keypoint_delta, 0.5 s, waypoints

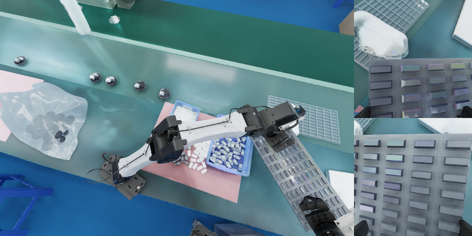R 450 641 -44, 37 80 48, 50 26 -83, 95. L 382 628 216, 72 70 5, 29 -23 -93, 95. Camera 798, 0 91 41, 100 0 0

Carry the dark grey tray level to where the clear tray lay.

R493497485499487507497497521 L506490471491494474514501479
